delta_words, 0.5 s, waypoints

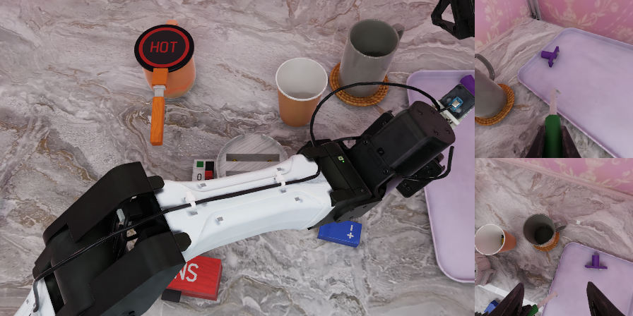R 274 463 437, -19 84 51, 94 1 34, 63. L 244 599 327, 61 54 58, 62 14 -77, 16. Camera 723, -2 89 45, 100 2 0

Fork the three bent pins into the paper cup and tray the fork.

R right 1 away 3 cw 1 tipright 1 open 1 L right 73 down 27 near 31 cw 12 tipright 11 close 16
